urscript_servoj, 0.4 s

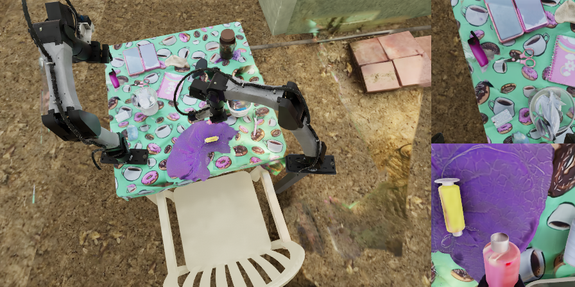R joints 69 128 115 -76 -1 -37, 152 11 87, -1 3 -100, 96 27 -1, 18. L joints 13 78 98 -84 6 10, 276 446 301, 45 -1 -89, 2 -100 2, 93. Camera -308 -5 997, 36 1 -93, 4 -100 0
servoj([1.2091, 2.2324, 2.0010, -1.3216, -0.0183, -0.6400]) # right
rq_move(205) # right
servoj([0.2289, 1.3616, 1.7143, -1.4726, 0.1093, 0.1822]) # left
rq_move(0) # left

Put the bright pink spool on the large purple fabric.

servoj([1.2389, 2.2970, 1.9052, -1.1912, 0.0095, -0.5945]) # right
rq_move(239) # right
